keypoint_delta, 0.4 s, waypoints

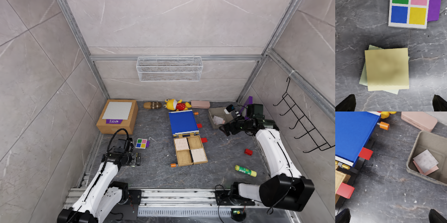R 343 659 453, -31 77 56, 87 0 49, 92. L -224 815 313, 3 93 36, 100 -2 -4, 93. Camera 892, 0 76 65, 100 0 0

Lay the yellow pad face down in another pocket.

R500500501496500498504500501 L496504497500500503491496500
